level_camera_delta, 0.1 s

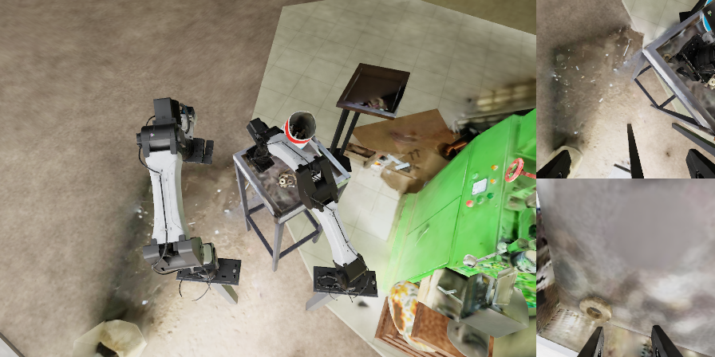R -47 965 605, -29 95 11, 61 27 -74, 39. L -213 687 478, 5 88 46, 100 -1 -9, 95. Camera 988, 1 87 50, 100 -1 0

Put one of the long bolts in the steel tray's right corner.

R531458468494514492494 L500500500
